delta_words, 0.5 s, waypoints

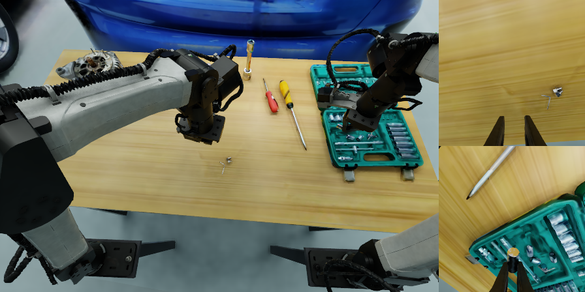R 343 490 275, 0 100 -2, 53 2 85, 10. L -50 491 241, -2 100 2, 97 2 -26, 21. Camera 575, -1 91 41, 100 2 0

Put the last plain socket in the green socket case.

R right 48 down 10 away 7 tipaway 1 cw 9 close 3 L right 55 down 11 near 18 tipnear 1 ccw 18 tipright 1 open 1
